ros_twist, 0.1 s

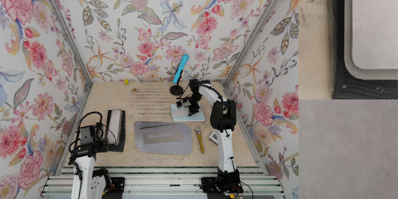R 457 -200 36, -5 19 -98, 98 20 -1, 77. L 185 331 106, 50 2 -87, 3 -100 0, 38. Camera -124 67 863, 64 1 -77, 0 -100 -1

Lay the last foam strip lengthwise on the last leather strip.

right_twist: {linear: {x: 0.000, y: 0.000, z: 0.000}, angular: {x: 0.00, y: 0.00, z: 0.00}}
right_gripper: {position: 0.078}
left_twist: {linear: {x: 0.000, y: 0.000, z: 0.000}, angular: {x: 0.00, y: 0.00, z: 0.00}}
left_gripper: {position: 0.038}
